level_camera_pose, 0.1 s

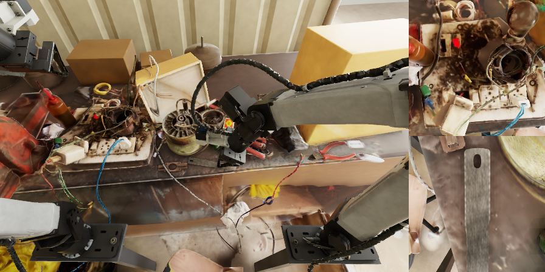R 48 502 306, -39 92 4, 18 4 98, 45. L -355 239 365, 0 88 47, 100 1 -1, 93. Camera 552, -1 79 62, 100 1 0
R512625326461592504518504598045 L411560341500588547600501499093

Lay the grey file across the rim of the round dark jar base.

R510625327458591505519503598044
